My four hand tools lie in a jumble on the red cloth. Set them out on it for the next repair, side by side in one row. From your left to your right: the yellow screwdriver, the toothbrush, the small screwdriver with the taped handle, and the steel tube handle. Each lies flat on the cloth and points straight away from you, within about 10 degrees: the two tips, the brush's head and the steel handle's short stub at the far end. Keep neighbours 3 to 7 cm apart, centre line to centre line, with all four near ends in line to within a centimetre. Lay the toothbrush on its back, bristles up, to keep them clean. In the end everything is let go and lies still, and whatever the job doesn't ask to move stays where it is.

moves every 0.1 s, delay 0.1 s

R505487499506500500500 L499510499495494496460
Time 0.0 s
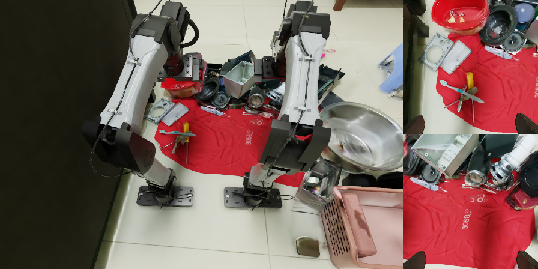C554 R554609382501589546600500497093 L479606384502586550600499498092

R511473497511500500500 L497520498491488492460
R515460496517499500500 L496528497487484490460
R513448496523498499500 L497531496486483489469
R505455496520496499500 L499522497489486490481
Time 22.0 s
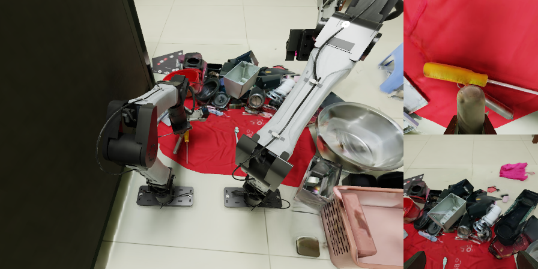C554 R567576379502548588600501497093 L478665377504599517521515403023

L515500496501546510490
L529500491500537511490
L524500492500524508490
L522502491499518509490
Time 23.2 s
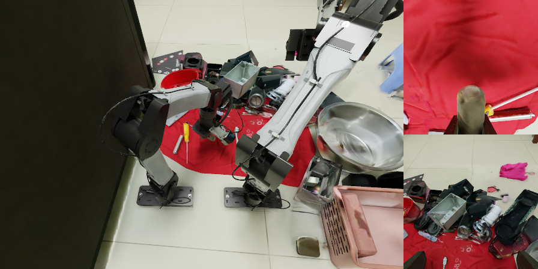C554 R567576379502548588600501497093 L505664368494599513438507422023

L521504493499512509490
L525503492498514510490
L534503489497518511490
L535504488497520512490
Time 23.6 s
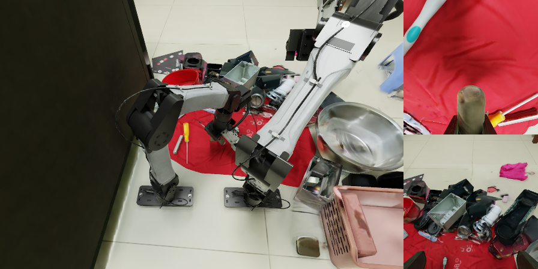C554 R567576379502548588600501497093 L516664365489599511426499432023

L535504489497521512490
L535504489497522512490
L535505490496522512490
L535506490496523511490
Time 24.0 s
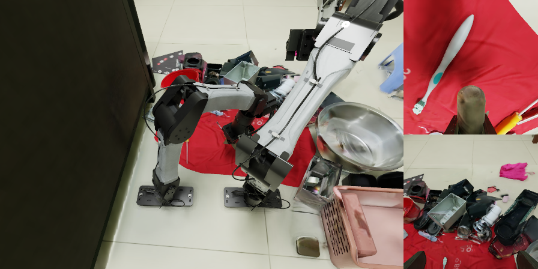C554 R567576379502548588600501497093 L529664360481598509414488450023

L535509490495523511490
L534511489494524511490
L530519490494523511490
L525525492494521510490
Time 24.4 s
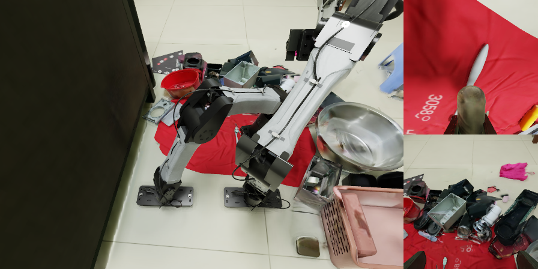C554 R567576379502548588600501497093 L543666356475596508407478472023

L517525493495518510490
L508524496496513508490
L502522498498509506490
L499521499499507505490
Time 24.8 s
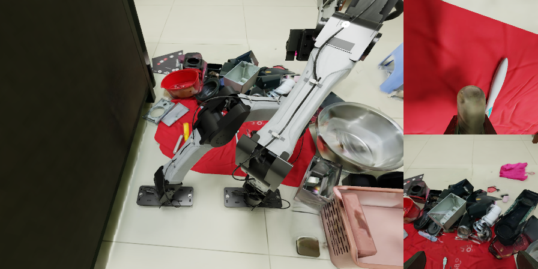C554 R567576379502548588600501497093 L548672354470595507406471485023

L499520500499506504490
L497520499499505505490
L495520498499505505490
L495520498499504506490
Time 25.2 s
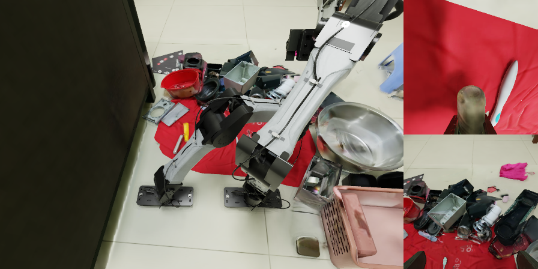C554 R567576379502548588600501497093 L549675355471595507405472487023

L494521497499504506490
L493521497499504506490
L493517497499504506490
L491514497499504506490
